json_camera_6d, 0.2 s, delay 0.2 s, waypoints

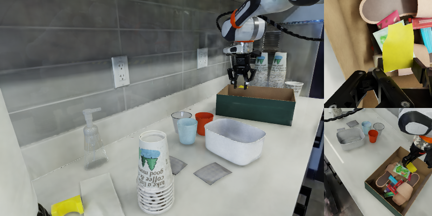R 401 -108 1015, 4 96 27, 73 16 -66, 44. Camera 373, -4 -95 -32
{"arm": {"position": [0.401, -0.108, 1.015], "rotation": [0.682, -0.222, 0.697, 0.731, 0.161, -0.664], "gripper": 0.044}}

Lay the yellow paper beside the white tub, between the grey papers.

{"arm": {"position": [0.401, -0.119, 1.010], "rotation": [0.685, -0.223, 0.694, 0.727, 0.150, -0.670], "gripper": 0.027}}
